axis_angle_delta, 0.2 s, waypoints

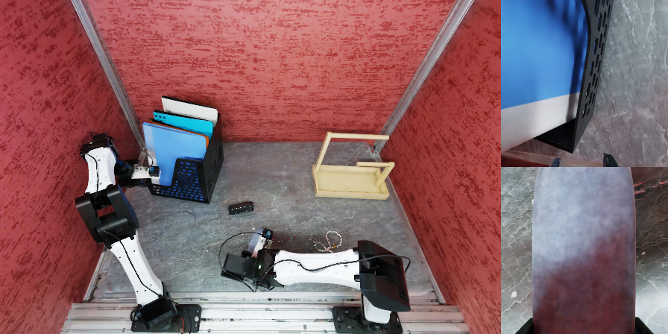R 151 39 73, 46 5 -89, -25 -95 -18, 62. L 432 463 130, 26 -26 -93, -96 -1 -26, 28. Camera -110 66 895, 63 -1 -78, 0 -100 2

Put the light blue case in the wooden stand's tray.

right position: 2.4 -3.3 1.8; rotation: 0.25 -0.39 -0.89 8.6; gripper: 2.1
left position: 0.0 0.0 0.0; gripper: 2.8
